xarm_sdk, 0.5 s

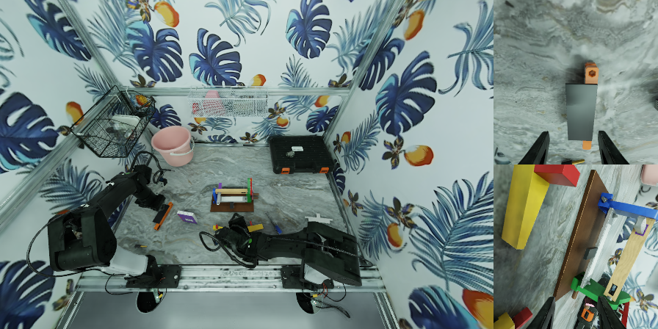R 216 -21 71, 80 18 -57, 50 30 81, 42. L 272 363 77, 4 4 -100, -23 -97 -5, 48. Camera -56 -61 808, 63 0 -78, 0 -100 0
right.set_servo_cartesian([215.8, -20.5, 71.2, 125.1, 8.6, 109.0])
right.set_gripper_position(385)
left.set_servo_cartesian([272.5, 362.7, 77.5, -177.3, -1.5, -13.4])
left.set_gripper_position(438)

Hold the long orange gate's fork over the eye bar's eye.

right.set_gripper_position(393)
left.set_servo_cartesian([268.5, 358.3, 69.6, -180.0, 0.1, -14.0])
left.set_gripper_position(446)
